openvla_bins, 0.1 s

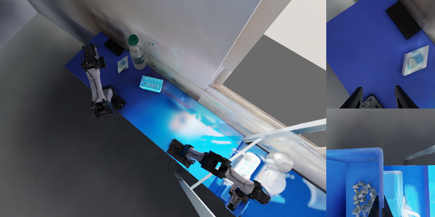R 406 522 1159, -23 61 76, -76 -60 26, 3. L -414 -292 1271, -13 -24 96, 97 -25 7, 49. Camera 1348, 0 -24 -97

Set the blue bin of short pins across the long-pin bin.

128 128 128 128 128 128 99 128 128 128 128 128 128 137
